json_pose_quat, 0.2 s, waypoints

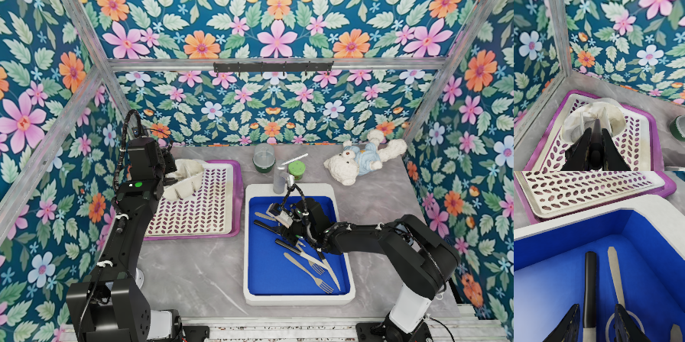R 328 2 52, 45 65 -62, 86 -49 12, 33. L 442 360 288, 87 20 -45, 28 -95 13, 10. Camera -109 70 892, 63 0 -78, -1 -100 -1
{"right": {"position": [0.328, 0.002, 0.052], "rotation": [0.174, -0.764, -0.475, -0.402], "gripper": 0.033}, "left": {"position": [0.442, 0.360, 0.288], "rotation": [0.019, -0.836, -0.156, -0.526], "gripper": 0.010}}

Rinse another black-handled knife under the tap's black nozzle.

{"right": {"position": [0.322, 0.000, 0.034], "rotation": [0.180, -0.762, -0.480, -0.396], "gripper": 0.034}, "left": {"position": [0.451, 0.358, 0.245], "rotation": [0.007, -0.856, -0.151, -0.495], "gripper": 0.000}}
